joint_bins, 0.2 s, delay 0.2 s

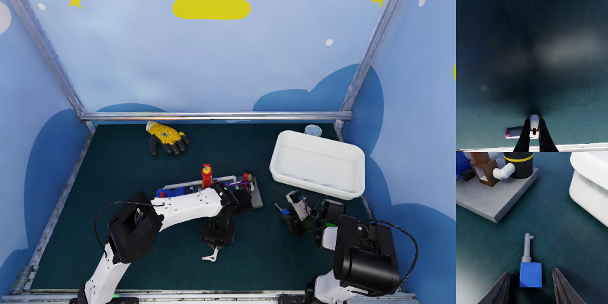R joints -16 88 17 22 -42 -38, 300 -279 15, 66 50 -56, 60 -80 -1, 44. L joints -57 127 97 -71 10 -41, 180 -24 20, -24 7 -97, -25 -97 -1, 10. Camera -125 -58 883, 64 -1 -77, -1 -100 0

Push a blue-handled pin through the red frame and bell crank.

128 128 128 127 128 128 119 128 128 128 128 128 128 0
